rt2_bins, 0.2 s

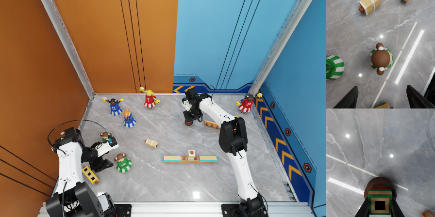R 497 -104 38, 21 10 -97, 41 -91 0, 30. L 200 316 135, 23 -45 -86, -87 -49 2, 71. Camera -122 63 883, 64 0 -77, 0 -100 0

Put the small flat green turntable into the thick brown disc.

0 126 129 142 128 129 121 255 128 128 128 128 128 128 60
